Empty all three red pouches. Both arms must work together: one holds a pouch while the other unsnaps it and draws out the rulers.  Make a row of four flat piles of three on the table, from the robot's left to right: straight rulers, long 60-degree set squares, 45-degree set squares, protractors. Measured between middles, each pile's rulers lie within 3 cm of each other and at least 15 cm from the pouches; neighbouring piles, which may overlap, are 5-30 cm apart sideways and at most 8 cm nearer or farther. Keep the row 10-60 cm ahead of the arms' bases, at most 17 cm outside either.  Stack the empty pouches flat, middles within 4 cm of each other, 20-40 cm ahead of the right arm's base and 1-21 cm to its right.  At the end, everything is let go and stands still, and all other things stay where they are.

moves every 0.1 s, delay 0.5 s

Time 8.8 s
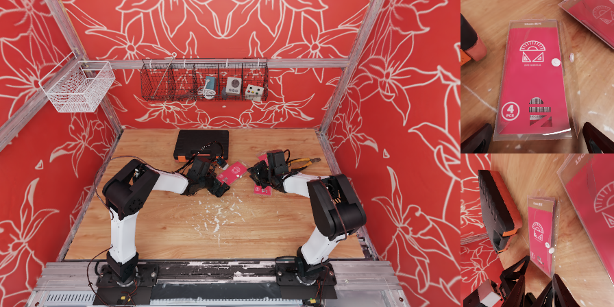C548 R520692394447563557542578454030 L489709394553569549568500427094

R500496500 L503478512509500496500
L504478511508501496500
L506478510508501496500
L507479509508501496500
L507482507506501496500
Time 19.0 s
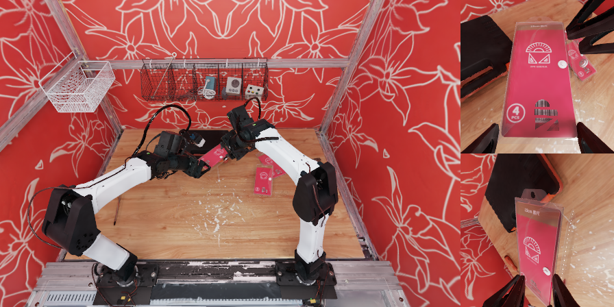C548 R493659397456581539561559447030 L472668387555567549575486435080

R497481502
R498481501
R511493488495500497500
R523504476494500496500
R530510469493500496500
R531501467496500498500
R519493477
R510496485
R503503492
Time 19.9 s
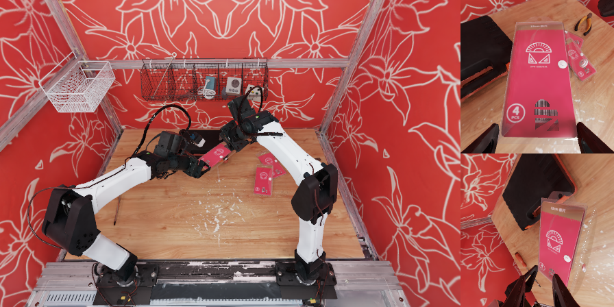C548 R493650398454578542559563449030 L472668387555567549575486435080

R501509494496499498500
R501508495497499498500
R501508495497499498500
R501507496497499499500
R501506496
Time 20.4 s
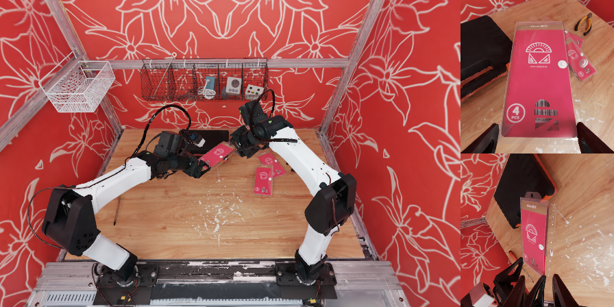C548 R502648390455579542559561448030 L472668387555567549575486435080

R500504498
R500502499
hold
hold
hold
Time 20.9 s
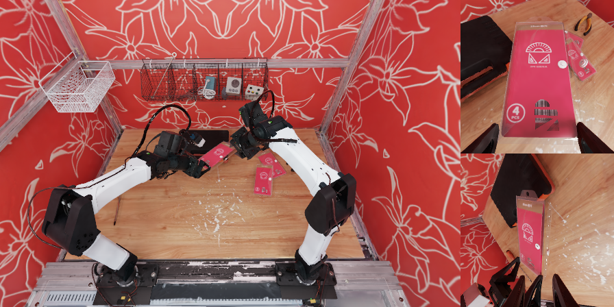C548 R502650389456580540560560447030 L472668387555567549575486435080

R503501498501500501500 L500498500504500505490
R506501495502500502500 L500495499509499510490
R508503494508500508524 L500489499518499520490
R508498495515500514524 L502483498526500528490
R504495500523500521513 L500481499529499532490
R497490508528500526500 L496481503530498533490
R491489514531499529500 L493483506528496531490
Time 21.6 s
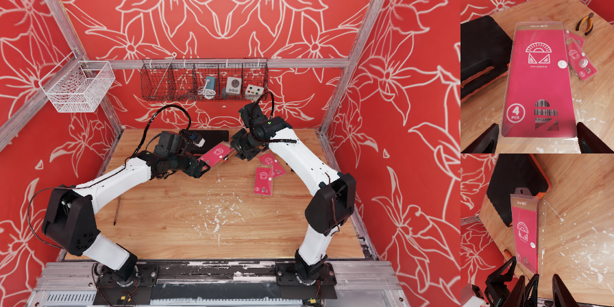C548 R503653388457582537561557445030 L471668387552568551576490436080

R489487518532499531500 L493483507527496528490
R489483518534499533500 L493485508521496521490
R489478517535499534500 L493489507516496515490
R490470515533499531500 L492494508506496504490
R490462514531499528500 L494499507499497496490
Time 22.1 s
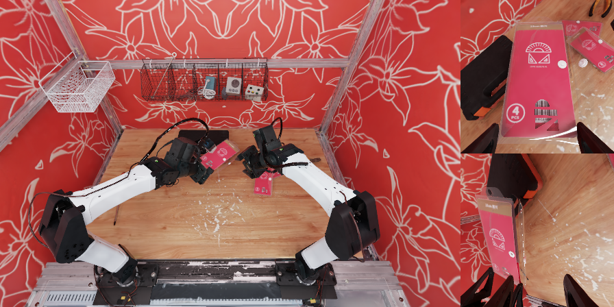C548 R509664382446571545552570451053 L476663383535565567570530435080

R491459513525499521500 L495507506487498483490
R493464510519499515500 L495513506476498471490
R496467507514500510500 L496518504469499463490
R497475505510500507500 L502519501465501459490
R498484503506500505500 L510515496470503464490
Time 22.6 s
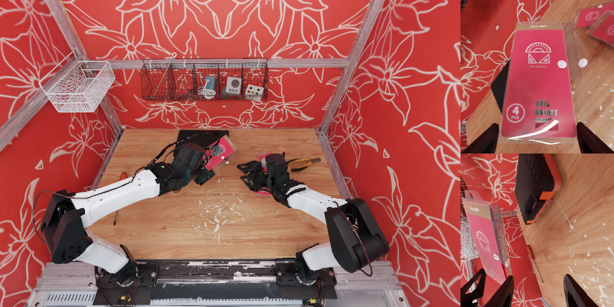C548 R508673383429536561525593474053 L475660384521558579562555443080

R499489502504500504500 L515515493474505470490
R494493506502500503500 L516512492482505481490
R490498510 L514509493488505488490
R482502517 L510507495493504494490
R475497524 L506506498495502496490
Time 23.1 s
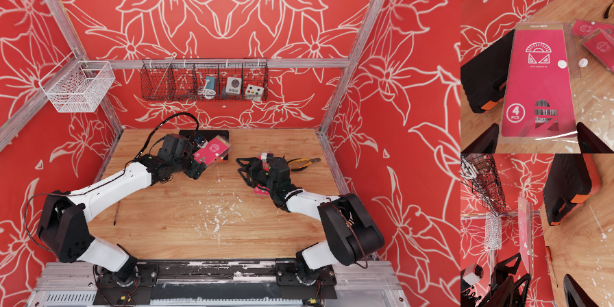C548 R507667385426520564515598487053 L468665389538566565578515439080

R475491522504500502500 L504507500496501498490
R481489518504501502500 L503507501497500499490
R491489512504502501500 L502506502
R495488508503502501500 L501503501
R496489506503502501500
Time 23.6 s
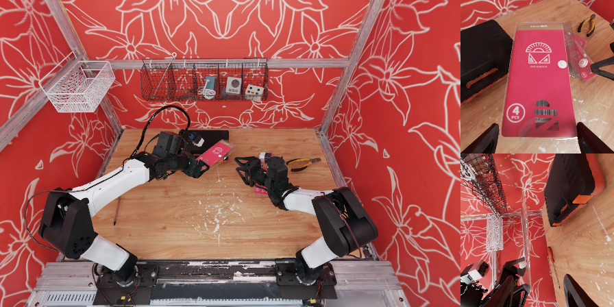C548 R504669388425519563513598486053 L471666387553566552576490436080

R496491505503502501500
R496491505502502501500
R496492505
R497494504
R499497502
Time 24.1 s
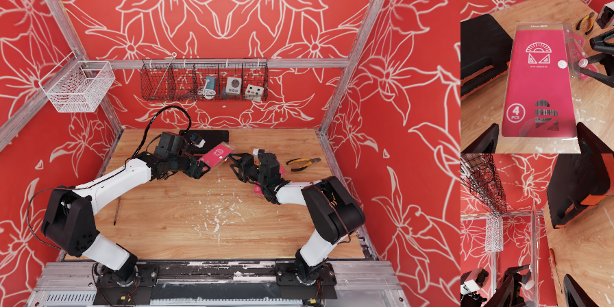C548 R499669392425518563513598488053 L472668387554568550576486436080

hold
hold
hold
hold
R500506500
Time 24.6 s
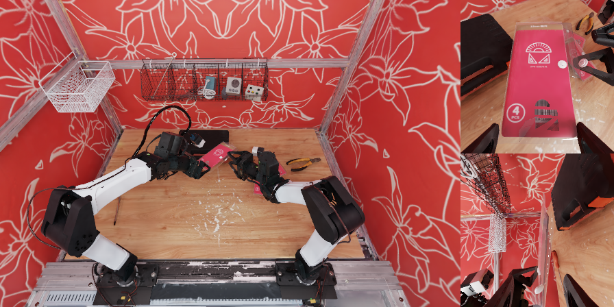C548 R498666393425515565511599490053 L472668386554568550576486436080

R500511500
R503523497500499500500
R506531494
R508530492
R509521492
R514501494503499502500
R521492495
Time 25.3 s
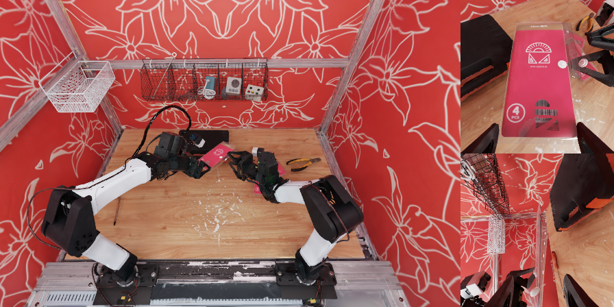C548 R498668394426516565512599489053 L472668387554567550576487436080

R528485503501499501495
R531477508501499500495
R524477516501497500494
R515478524501496499494
R502488521500495499494
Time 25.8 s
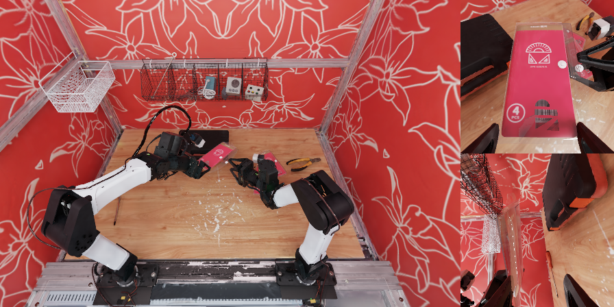C548 R500676393426516565511599489053 L472668387554568550576487436080

R495501516499495498494
R493513507496496497494
R494513503497497497494
R496506500499498498494
R497502499500498498494
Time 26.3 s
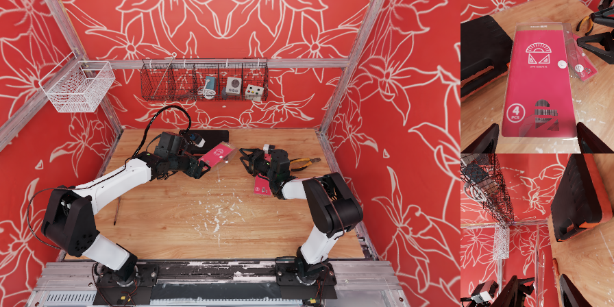C548 R510666401427512568508599492044 L472668387554567550576487436080

R498502498500498498494
R499503498500498498494
R499503498501498498494
R499502498501498498494
R499502498501498499494
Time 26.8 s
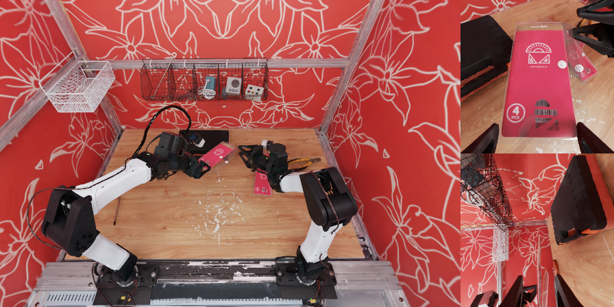C548 R508667405426514566509599489033 L472668387554567550576487436080

R499502498500499499494
R500501499500499500494
R500501499500499500495
hold
hold
